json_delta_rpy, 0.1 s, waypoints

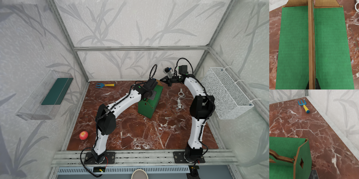R 532 -164 217, 36 83 -43, 92 -40 -1, 0. L 395 -60 208, 57 -32 -76, -48 -88 0, 4. Camera -133 63 882, 65 0 -76, -1 -100 -1

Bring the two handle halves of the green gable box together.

{"right": {"position": {"x": 0.0, "y": 0.0, "z": -0.2}, "rotation": {"roll": -0.2, "pitch": 0.0, "yaw": -0.1}}, "left": {"position": {"x": 1.9, "y": -0.9, "z": 3.9}, "rotation": {"roll": -0.4, "pitch": -0.9, "yaw": 0.3}, "grip": 0.00}}
